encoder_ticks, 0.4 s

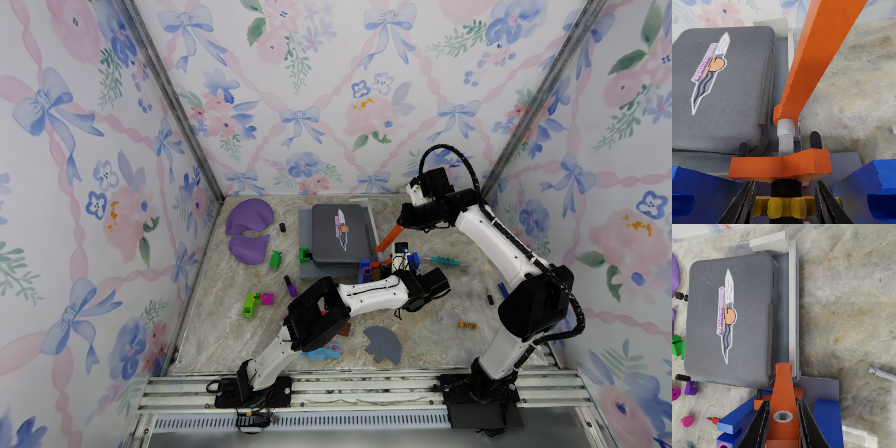R joints 20 102 99 -54 -9 21, 418 -127 232, 44 33 -83, 9 -94 -33, 20. L joints -67 128 102 -43 -56 -56, 324 -87 123, 84 15 -53, 9 -99 -14, 42. Camera -116 85 900, 62 -1 -78, -1 -100 0
2272,3209,3171,1438,1947,2291,20,1288,3508,3209,1555,1409,1408,42

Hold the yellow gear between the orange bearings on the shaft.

2324,3300,3318,1322,2020,2294,6,1288,3508,3209,1557,1413,1408,42
